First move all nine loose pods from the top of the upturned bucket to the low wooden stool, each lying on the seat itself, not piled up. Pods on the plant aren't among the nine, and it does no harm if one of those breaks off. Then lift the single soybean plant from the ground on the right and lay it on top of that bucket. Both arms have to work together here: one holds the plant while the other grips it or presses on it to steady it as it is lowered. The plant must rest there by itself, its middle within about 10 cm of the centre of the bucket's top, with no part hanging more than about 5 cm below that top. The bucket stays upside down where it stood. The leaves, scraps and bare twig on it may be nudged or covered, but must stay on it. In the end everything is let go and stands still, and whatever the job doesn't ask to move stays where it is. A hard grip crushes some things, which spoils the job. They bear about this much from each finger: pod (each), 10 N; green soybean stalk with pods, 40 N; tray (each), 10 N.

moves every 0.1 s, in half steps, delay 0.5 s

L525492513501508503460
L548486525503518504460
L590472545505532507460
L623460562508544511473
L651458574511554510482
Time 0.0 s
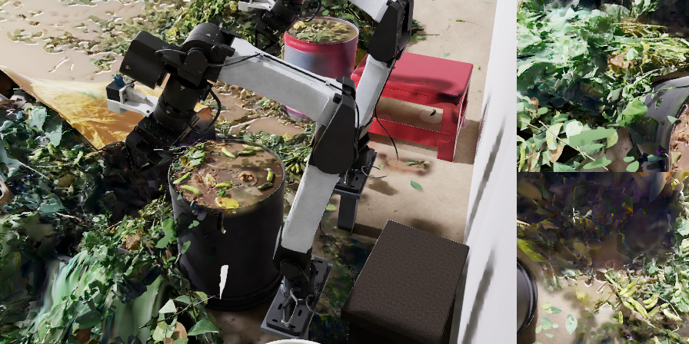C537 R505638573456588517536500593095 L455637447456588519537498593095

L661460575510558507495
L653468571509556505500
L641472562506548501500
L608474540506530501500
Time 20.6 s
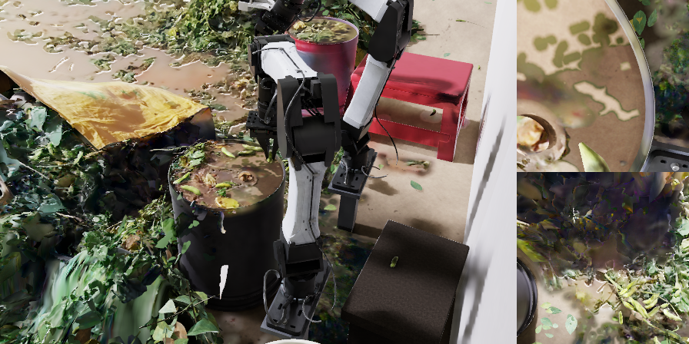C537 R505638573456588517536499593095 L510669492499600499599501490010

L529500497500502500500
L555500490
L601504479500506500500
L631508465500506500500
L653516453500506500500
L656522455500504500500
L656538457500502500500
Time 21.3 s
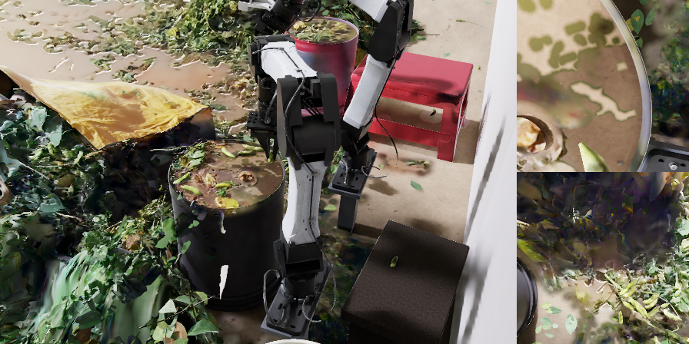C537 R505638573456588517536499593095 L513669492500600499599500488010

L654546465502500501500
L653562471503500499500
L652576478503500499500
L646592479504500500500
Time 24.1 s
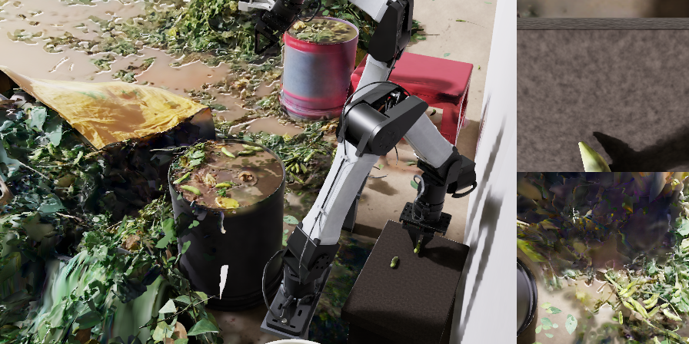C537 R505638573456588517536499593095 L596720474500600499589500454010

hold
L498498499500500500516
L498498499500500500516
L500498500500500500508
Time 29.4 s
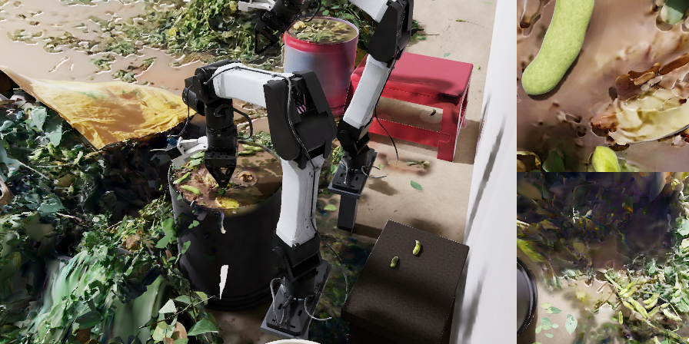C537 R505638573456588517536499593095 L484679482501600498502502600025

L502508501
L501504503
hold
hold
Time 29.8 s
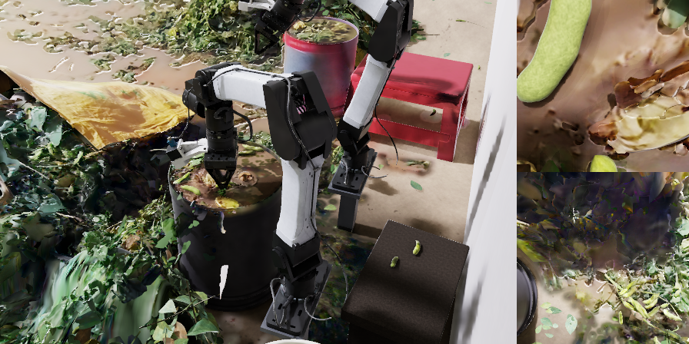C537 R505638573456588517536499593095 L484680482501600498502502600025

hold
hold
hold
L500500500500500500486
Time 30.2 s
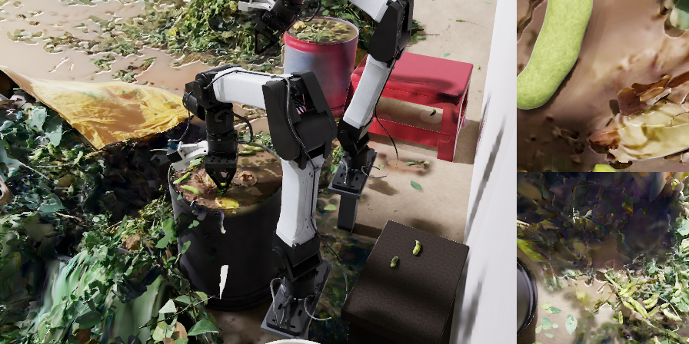C537 R505638573456588517536499593095 L484682482501600498502502600025

L500500500500500500486
L501500498500500500492
hold
hold
hold
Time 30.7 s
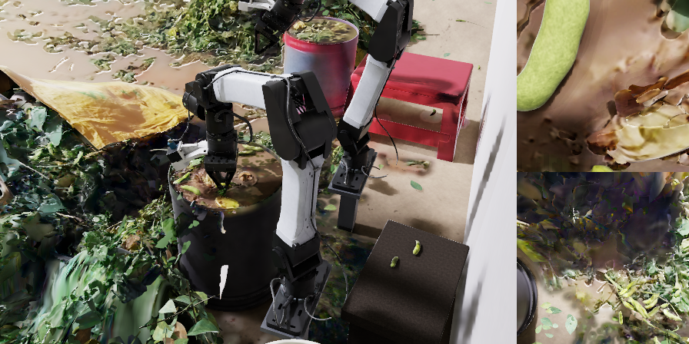C537 R505638573456588517536499593095 L484682482501600498502501600022

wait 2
L500486500
L500472500
L500448500
L499428502
L503430499
L506444492
L509470487494500495500
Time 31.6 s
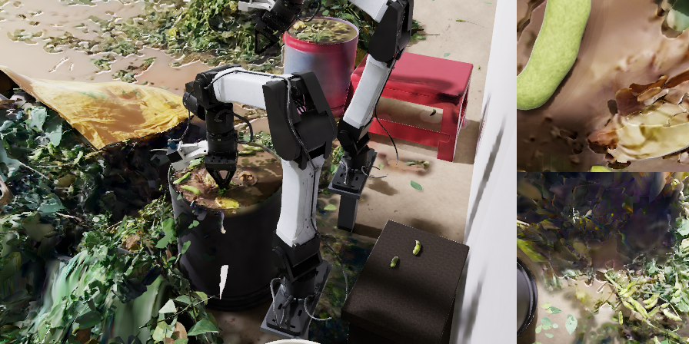C537 R505638573456588517536499593095 L484681482501600499502501600012

L508486489494500495500
L505494494496500495500
L504494497
L501496498
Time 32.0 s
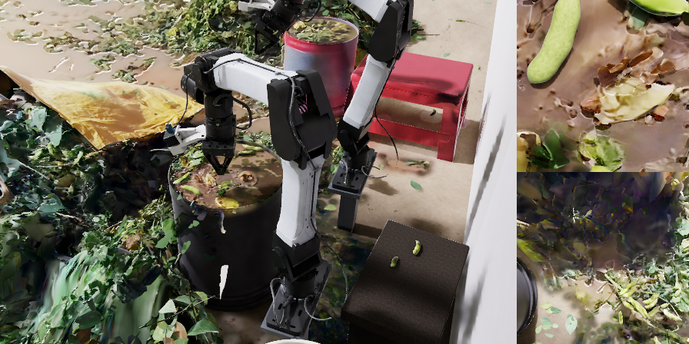C537 R505638573456588517536499593095 L483671483498600502502499600012

L500496500
L499496502
hold
hold
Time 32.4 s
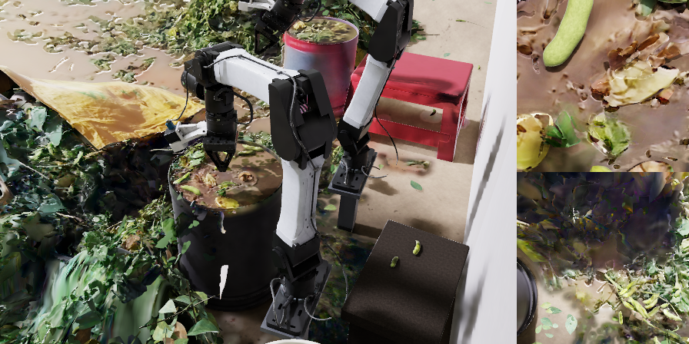C537 R505638573456588517536499593095 L484670482500600500502500600012

L500504500
hold
hold
hold
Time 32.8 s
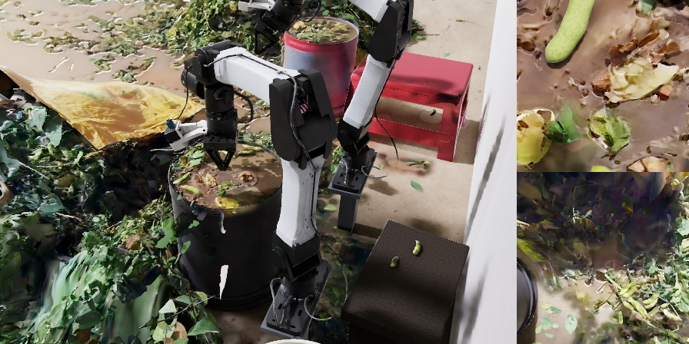C537 R505638573456588517536499593095 L484669482500600500502500600012

hold
L529500497500508500500
L556500493500516500500
L606502483500536500500
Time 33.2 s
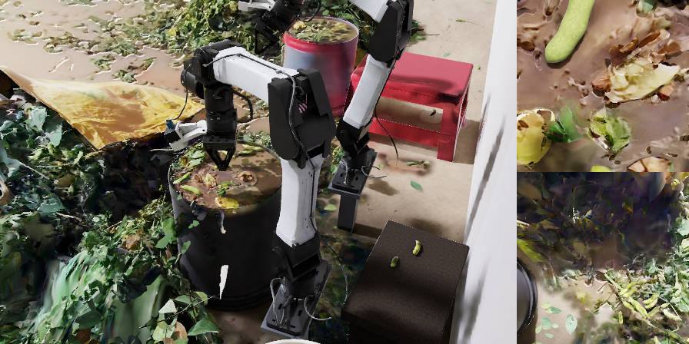C537 R505638573456588517536499593095 L484669482501600499503501600012

L643502473500550500500
L661506464500564500500
L662512463500570500500
L652524460498574499500
L642528461498574499500
L632534463497574501500
L626536466500574500500
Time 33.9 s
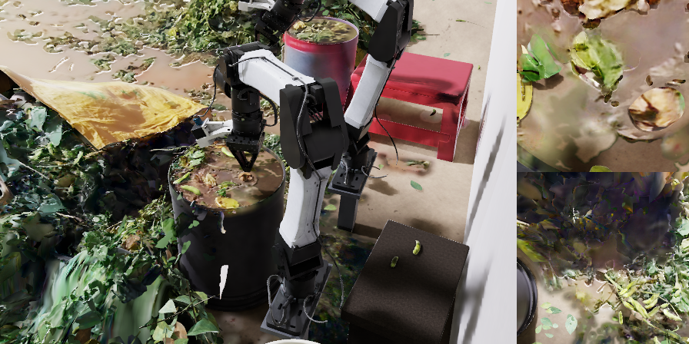C537 R505638573456588517536499593095 L501669481500600499525501597012

L623542472503574499500
L620544477505572498500
L622552478505574498500
L626562480504574497500
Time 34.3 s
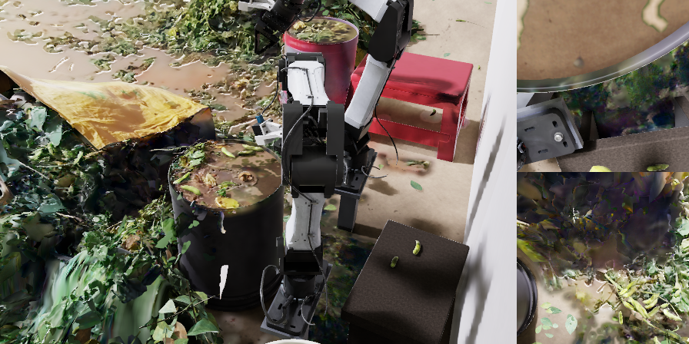C537 R505638573456588517536499593095 L527672476500600498567501575012

L627576478504576497500
L631584478505580494500
L632602476505580494500
L632616476505580491500
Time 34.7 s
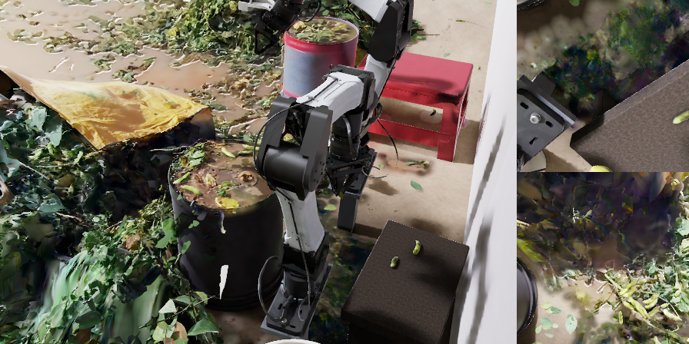C537 R505638573456588517536499593095 L551678469498600497595503531012

L614628481506568489500
L596634485506558488500
L569614493507536486500
L551592502507520486500
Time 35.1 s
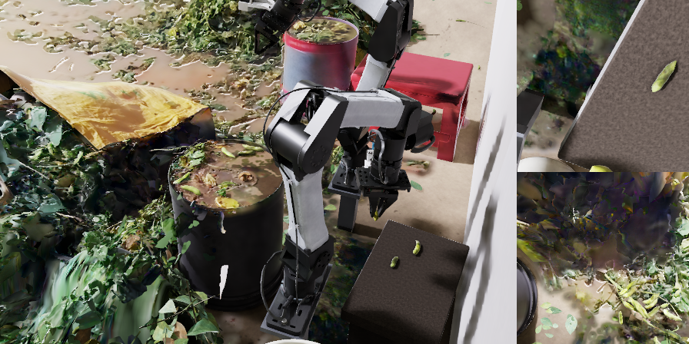C537 R505638573456588517536499593095 L568688463495600496600504494012

L535564507507508486500
L524550506506504489500
L514532503504504493500
L506522501503504495500
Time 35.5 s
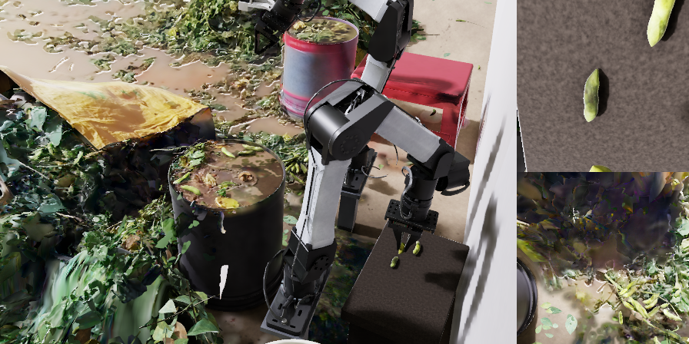C537 R505638573456588517536499593095 L583708458493600496592505460012

L501512498
L497510496
L496510495
L496508495
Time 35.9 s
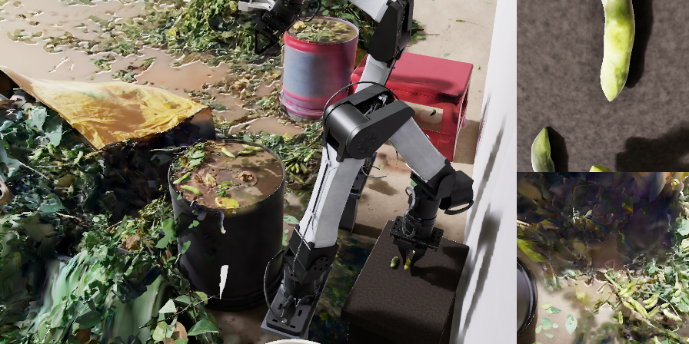C537 R505638573456588517536499593095 L588719459497600498590502456012

L496506495
hold
hold
hold
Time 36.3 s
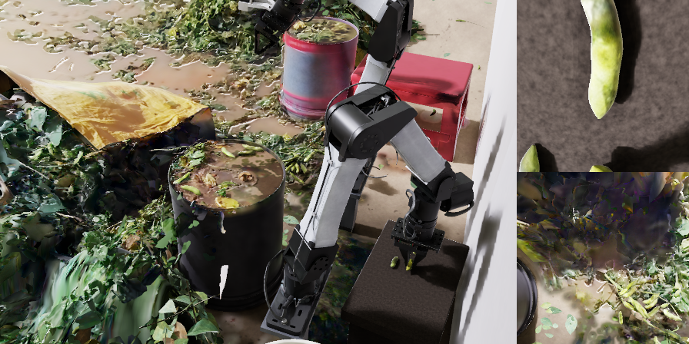C537 R505638573456588517536499593095 L588719459499600499590501456012

hold
hold
L500498500500500500512
L500500500500500500512
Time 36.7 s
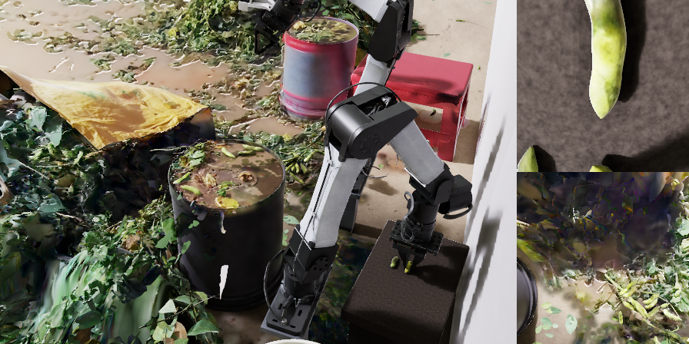C537 R505638573456588517536499593095 L588720459499600499589501455012

L500498500500500500507
hold
hold
hold
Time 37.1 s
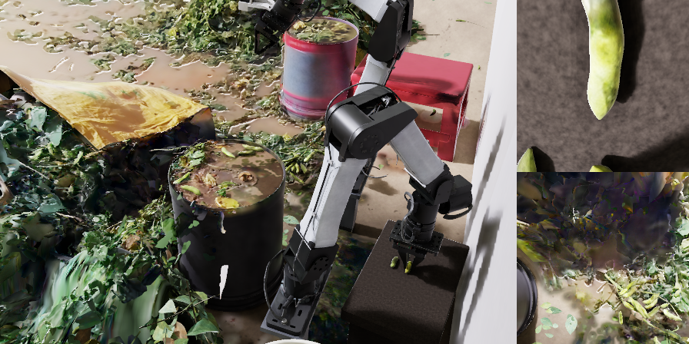C537 R505638573456588517536499593095 L588720459499600499589501455014

L496468503
L491436504
L470388518500486500500
L453354534501472498500
L418352550499446502500
L385366555496426507500
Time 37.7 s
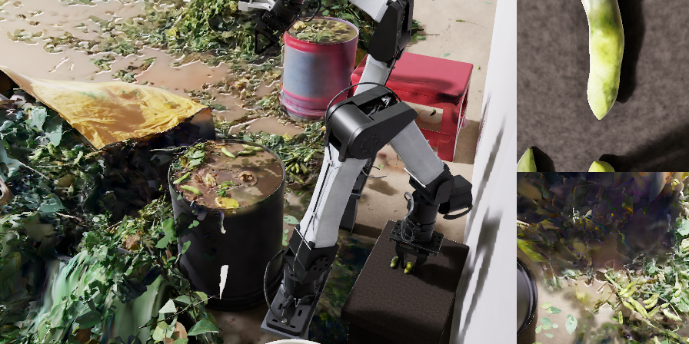C537 R505638573456588517536499593095 L588720459499600499589501454023

L369394551492412511500
L369410547490408511500
L377426546491406509500
L382434544492406507500
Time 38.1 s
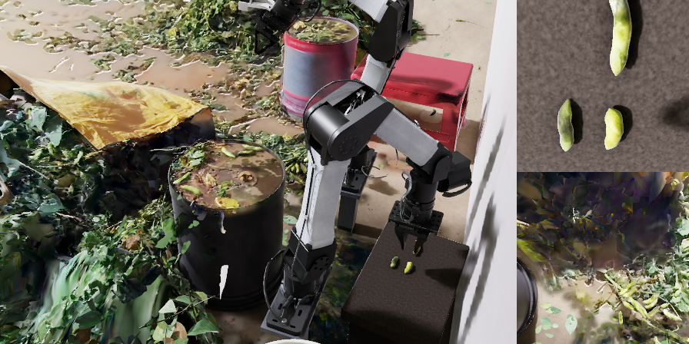C537 R505638573456588517536499593095 L584701464504600502593497463023

L388442545493406505500
L392446547495406504500
L394450548496406503500
L395454549497406501500
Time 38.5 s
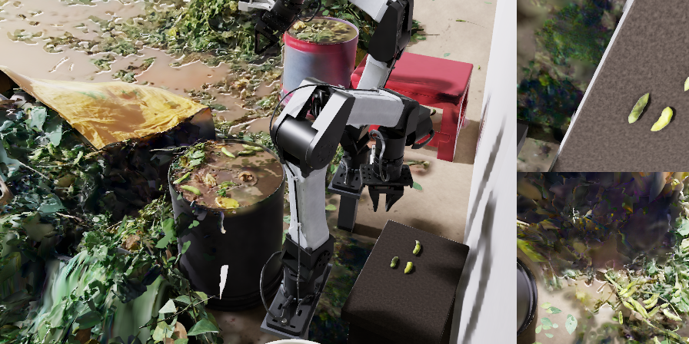C537 R505638573456588517536499593095 L568687473502600501600498502023

L394460551496406503500
L394468551495406502500
L393474554493404501500
L387476556495404502500
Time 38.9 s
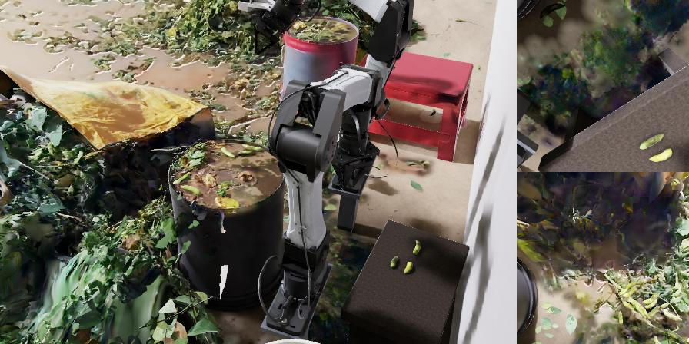C537 R505638573456588517536499593095 L548678484501600500584499554023

L383478561496404500500
L376482564496404500500
L367486568496406500500
L364490571494410499500
